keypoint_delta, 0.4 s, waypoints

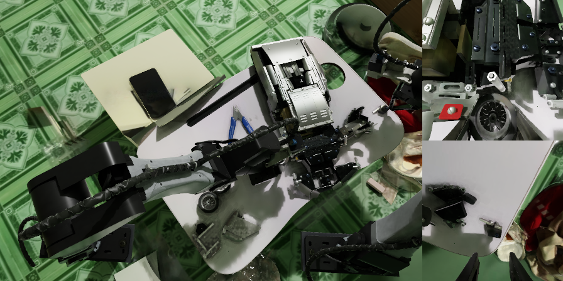R 427 670 275, -6 99 -8, 57 10 81, 35. L 141 711 147, 66 72 20, 30 0 -96, 48. Camera 728, -2 97 26, 100 2 0

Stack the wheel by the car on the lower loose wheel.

R500475501497499494503501502 L490499495487498544513498460
